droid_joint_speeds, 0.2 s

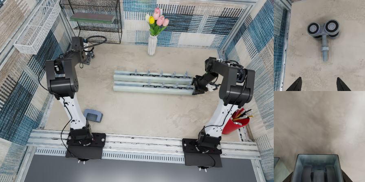R joints -7 112 73 -53 -15 83, 344 -304 25, -1 26 -97, -100 0 1, 55. L joints 10 109 76 -16 -6 18, 489 411 100, 60 22 -77, -1 -96 -28, 49. Camera -191 41 877, 51 1 -86, 6 -100 2

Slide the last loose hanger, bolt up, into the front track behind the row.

[0.01, 0.00, 0.00, 0.00, 0.00, 0.01, 0.51, 0.00, 0.01, 0.02, -0.04, 0.02, -0.01, 0.45]
